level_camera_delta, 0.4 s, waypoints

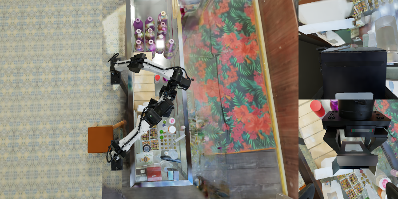R 78 1194 167, 20 88 42, 92 -1 -40, 93. L 106 1292 206, -31 65 -69, 92 1 -40, 59. Camera 1454, 0 99 16, 100 0 0

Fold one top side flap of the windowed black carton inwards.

R512530511497501503501 L500500500500500500498
